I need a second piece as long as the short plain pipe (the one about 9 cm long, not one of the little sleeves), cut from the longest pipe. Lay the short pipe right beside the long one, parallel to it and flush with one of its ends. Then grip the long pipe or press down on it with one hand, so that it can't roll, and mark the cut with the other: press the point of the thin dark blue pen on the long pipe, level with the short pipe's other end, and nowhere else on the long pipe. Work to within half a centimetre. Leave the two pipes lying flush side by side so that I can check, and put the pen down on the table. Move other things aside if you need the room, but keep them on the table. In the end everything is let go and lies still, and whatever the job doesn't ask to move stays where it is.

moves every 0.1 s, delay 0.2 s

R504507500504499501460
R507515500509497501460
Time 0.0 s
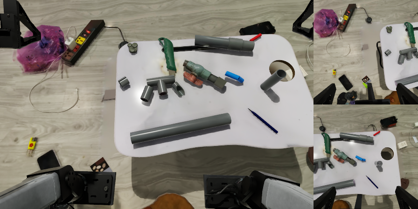C570 R570562307501587550600499500095 L436565307505589545600498493094

R512524499515495502474
R512523501521492502494
R513520506526489502500
R512519511529487501500
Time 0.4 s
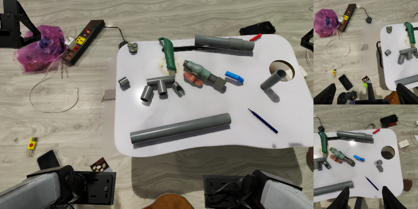C570 R574571304500585553600501498052 L436565307505589545600498493094

R511520513530486501500
R510519513531485500500
R511518512531484499500
R511516511532484498500
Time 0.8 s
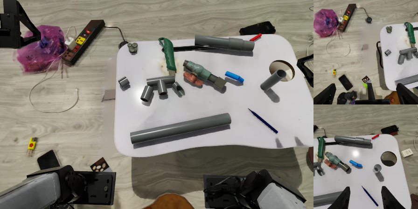C570 R580584302494572569600506503051 L436565307505589545600498493094

R511517510532484498500
R510518509531484498500
R505507509525487497500
R505507508524488496500
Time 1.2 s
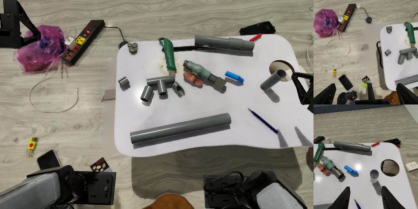C570 R586596303486553584599508511051 L436565307505589545600498493094

R507507506524489495500
R508513503521490497500
R506513501517491498500
R503505502516492496500
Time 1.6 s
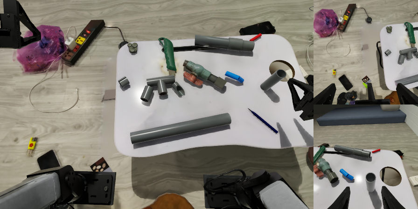C570 R589605304480536591598507519051 L436565307505589545600498493094

R502503502514493495500
R500504501511494497500
R500503500509495497500
R500503499507496498500
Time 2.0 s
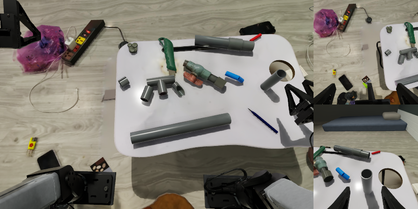C570 R592610304476526593597504524051 L436565307505589545600498493094

R499503499506496499500
R498505498505497500500
R497506498504497501500
R497505498504497501500
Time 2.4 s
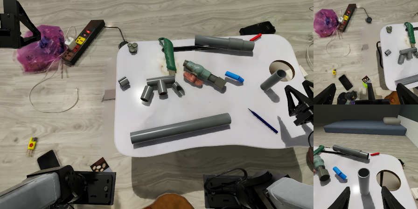C570 R593612304474522594597500526051 L436565307505589545600498493094

R497502498503497501500
R496500498502498502500
R495499498502498502500
R495500498501498502500
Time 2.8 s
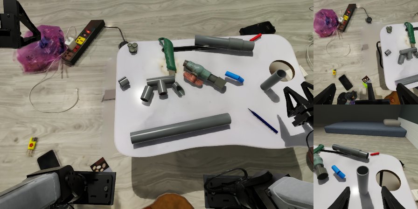C570 R594614304474520594596499527051 L436565307505589545600498493094

R495500497501498503500
R496501498500498503500
R496502498500499503500
R497502499
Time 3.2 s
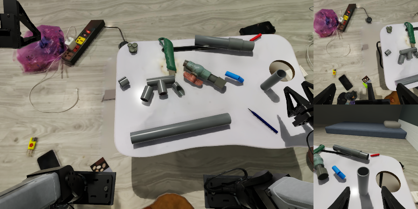C570 R593613304473519595596498528051 L436565307505589545600498493094

R498502499
hold
hold
hold
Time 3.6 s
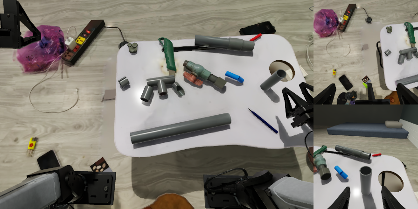C570 R592614304472518594596500529051 L436565307505589545600498493094

R499503506
R498506511
R497511518
R498512522
R503508519501503497500
R506504518501504495500
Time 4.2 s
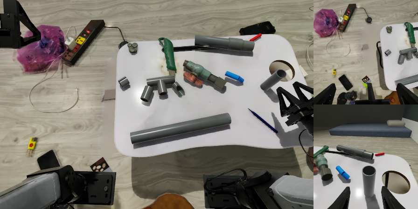C570 R590618306469518593595504531051 L436565307505589545600498493094

R507502517502504495500
R505503516502504495500
R505504514501504496500
R506502513501504496500
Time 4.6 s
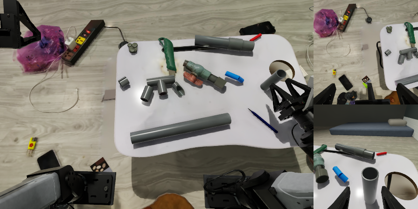C570 R588621311468518593595503532051 L436565307505589545600498493094

R505501512501504496500
R505502512501504497500
R505502512501503497500
R506501511501503497500
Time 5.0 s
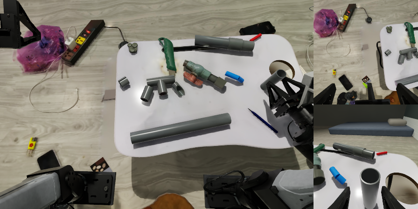C570 R588623313469518593595503531051 L436565307505589545600498493094

R507498509501503496500
R508496508502503496500
R508496507502503496500
R508496507502503496500
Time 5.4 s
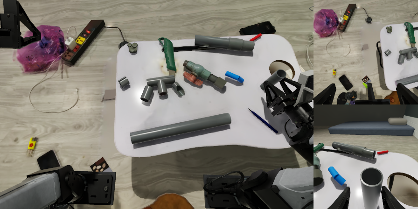C570 R587624315469518593595503531051 L436565307505589545600498493094

R507497506501503497500
R506498505501503498500
R504499503
R502499502
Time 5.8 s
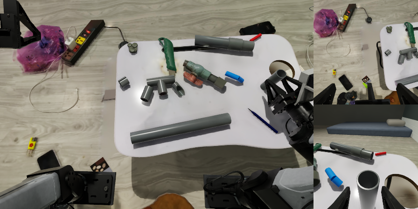C570 R588624316471518594596501529051 L436565307505589545600498493094

hold
hold
R500500500500499500460 L500500500500500500462
R500500500500499500460 L500500500500500500462
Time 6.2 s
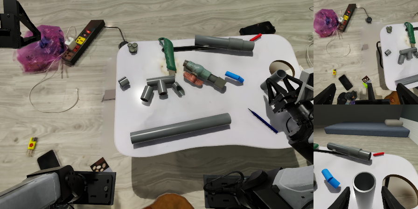C570 R589624316473518595596500528051 L436565307505589545600498493094

R499490499500499500468 L500500500500500500480
R497481498499499500474
R487477495497496496473
R477478492494492491474
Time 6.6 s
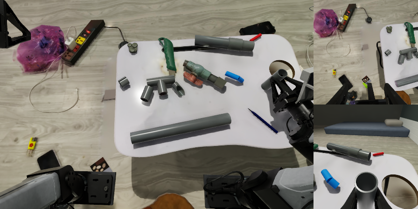C570 R589623316473518594596501528027 L436565307505589545600498493057

R471492489489488489490
R471506487484486488490
R473515486481485488490
R472519484480485487490
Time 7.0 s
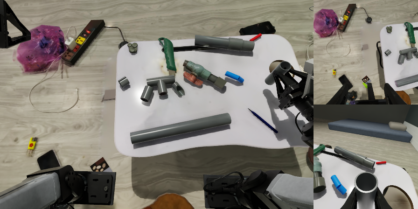C570 R584612316468523592593489535027 L436565307505589545600498493057

R470518482480484487490
R471516481481484485490
R473513481482483484490 L504504498500503500500
R474510481483483484490 L509509495501506500500
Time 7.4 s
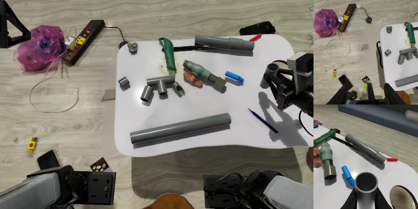C570 R578615315460542582585483550027 L436565307505589545600498493057

R476509481484483484490 L515515491501511499500
R477508481484484483490 L521517489503515499500
R478507481485484483490 L525516490505519498500
R479506481485484483490 L528517491505521498500
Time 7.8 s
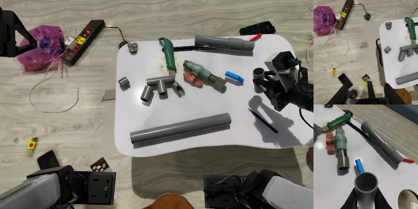C570 R570617312456560567571478566027 L438569305506590542599498489057

R481505482485484483490 L529518491506522498500
R483504482485484482490 L530519492506522498500
R484504482484485482490 L530520491506522497500
R484505481484485482490 L529519491506522497500
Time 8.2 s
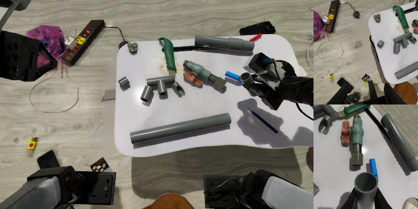C570 R563619310458575551555476580027 L445576300515590541596497471057

R485506480483485482490 L530520491506522497500
R486508480483485483490 L530520491506522497500
R487509480482486482490 L531520490506522496500
R488509479482486482490 L530520490506522496500
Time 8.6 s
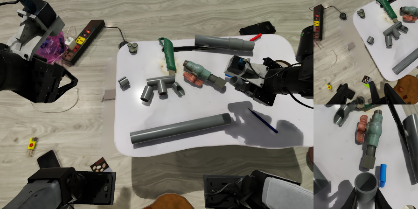C570 R557619308466588534536478591027 L453584296524589539588497452057

R488508479483486482490 L531520490506522496500
R489507479483486482490 L531520490506522496500
R490507479483486481490 L531521490505521496500
R490506479482486481490 L531521489505521496500
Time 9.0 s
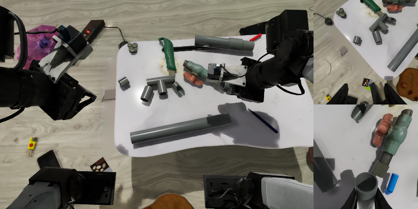C570 R550622305478596517516486598027 L461593291533588534576496435057

R490506478482487481490 L531522489505521495500
R491506478482488481490 L531522488506521495500
R491506477482488480490 L531522488506520495500
R491506476482488480490 L532522488506521495500
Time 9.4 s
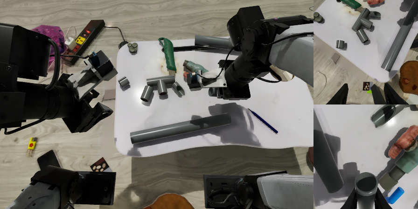C570 R544624303494600502497497600027 L469602286541587527561496421057

R489510475483489481490 L533523488505520495500
R487513474484490482490 L533525489505520494500
R495515477488495487490 L532525489505519494500
R503514482491498491490 L530523491504517494500
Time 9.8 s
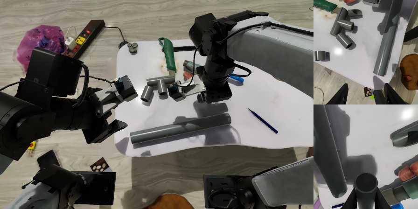C570 R536629300511599491483511598027 L478611281547586520544497410057

R509511487494501494490 L527519493504514495500
R510507488495501495490 L520510497504510495500
R510507486494501496490 L516508498503507495500
R509506486494501496490 L514509498502505495500
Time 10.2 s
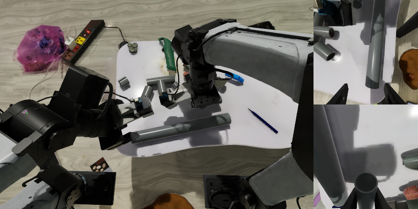C570 R533633298518598487479516596027 L485619277551585514529498404057

R509506486494501497490 L513512495501505496500
R509506486493500497490 L511511494500505497500
R510506485493500497490 L510508496500504497500
R509505485493500497490 L510507497500503497500
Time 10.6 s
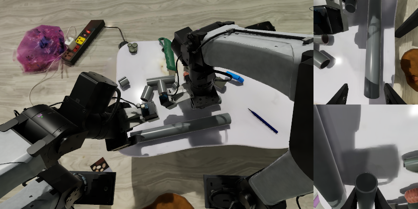C570 R533634298518598488480516597027 L488623277553584513524500403057

R509505485493500497490 L509508496500502497500
R509504485493500497490 L508509495500502497500
R509504485493500496490 L507508496
R509504485493500496490 L506505497
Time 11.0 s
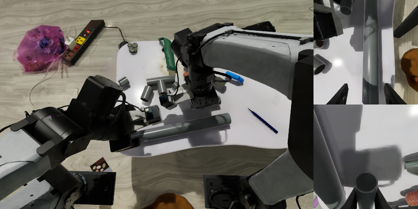C570 R533635299518598488480516597027 L490625276554583512521501402057

R509503485493500497490 L504502498
R510502485493500497490 L503501499
R510502485493500497490 L502502498
R509501486494500497490 L502502498
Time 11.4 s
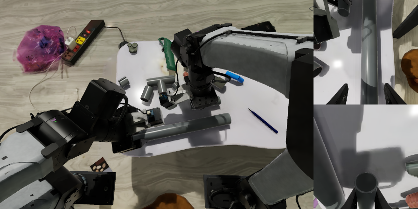C570 R533636298519597487480516597027 L491626276555583512520501402057

R507500489495500497490 L501502497
R505499492496500498490 L501501498
R503499495 L501501498
R502499498
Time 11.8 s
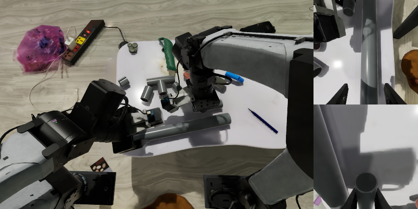C570 R535636296520597484481520596027 L491626275555582512521501402057

hold
hold
hold
hold
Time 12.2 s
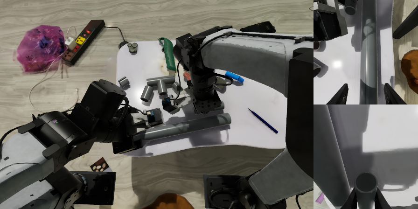C570 R535636295521596482481522596027 L491626275555582512521501402057

R500501501500500500514
R500501500500500500511
R499491501500500500510 L500501500
R498482502 L500502499
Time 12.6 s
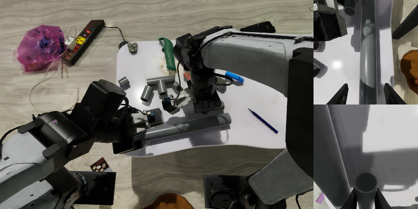C570 R535636295521596481482523596032 L492626275556582512521500402057

R504471501502502502500 L501503499
R510462502504504504500 L501504500
R518466499507509509500 L501504501
R521472498509512513500 L501504502
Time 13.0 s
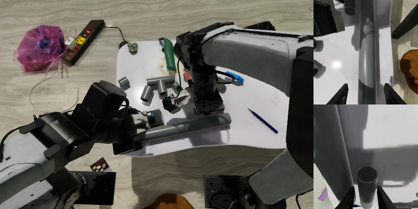C570 R537633294522595479483524595037 L492627274556582511520500402057

R520483495510514516500 L502504501
R517492494510514517500 L502504502
R512496498512514519500 L502505502
R509496504514514519500 L501505503
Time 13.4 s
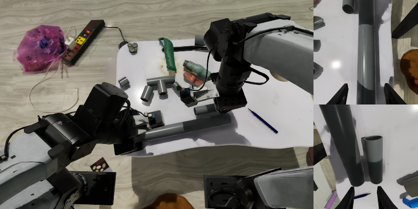C570 R547625292511598483496517598037 L492629274556582511520499402057

R509496506515513520500 L502505503
R508496508516513520500 L502506503
R509496508516513519500 L502506503
R509495509517513519500 L501507504
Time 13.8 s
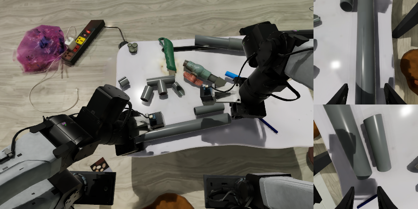C570 R554625288494599490514510599037 L492631274556582510520499402057

R509495510517513519500 L502507505
R510495510518513518500 L502507505
R511495510518512518500 L502507505
R512495510518512517500 L502508505
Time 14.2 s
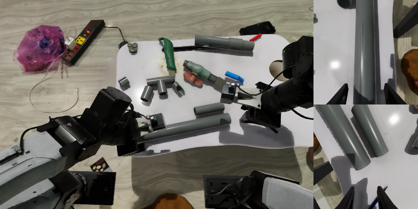C570 R561626287477597502532505595037 L493634274556582510520498402057

R513495511519512517500 L502505505
R513495511519512516500 L501502505
R514495510519512516500 L501499506
R516496510519513516500 L500499505
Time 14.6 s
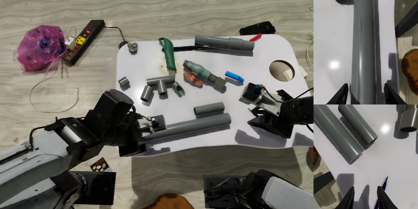C570 R567627285464592517549503587037 L493636274556582509519498402057

R517498509518513516500 L499500504
R518499509518512514500 L499500504
R512497510516508510500 L499500503
R510498510514505506500 L499500503
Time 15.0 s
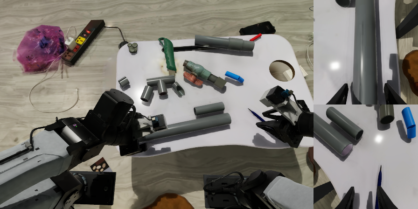C570 R574628284455583534564504576037 L494636274557582510519499402057

R508499510512503504500 L499500502
R509501509511502503500
R509501508510503502500
R509500508509502501500
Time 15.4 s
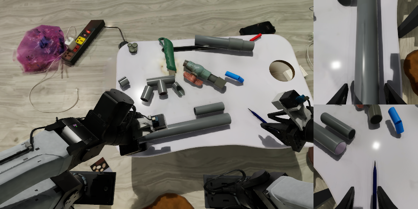C570 R577629283451576543570504572037 L493636275556582511520500402057

R509499508509502501500
R509500508508503501500
R510500508508503501500
R509497509508502500500
